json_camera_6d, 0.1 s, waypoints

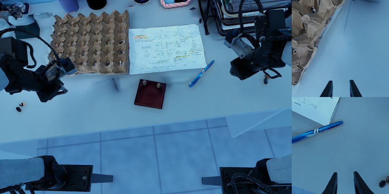R 306 -91 679, -7 12 99, 87 -48 12, 26. L -288 -32 692, 32 12 94, 55 79 -28, 26. Camera 687, -6 -38 -92
{"right": {"position": [0.306, -0.091, 0.679], "rotation": [-0.492, -0.868, 0.071, 0.868, -0.482, 0.121], "gripper": 0.026}, "left": {"position": [-0.288, -0.032, 0.692], "rotation": [0.773, -0.607, -0.184, 0.550, 0.786, -0.281], "gripper": 0.026}}

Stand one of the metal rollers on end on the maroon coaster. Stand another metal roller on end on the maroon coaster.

{"right": {"position": [0.369, -0.070, 0.667], "rotation": [-0.396, -0.790, 0.468, 0.912, -0.398, 0.100], "gripper": 0.026}, "left": {"position": [-0.372, -0.004, 0.684], "rotation": [0.866, -0.454, 0.207, 0.499, 0.796, -0.342], "gripper": 0.027}}
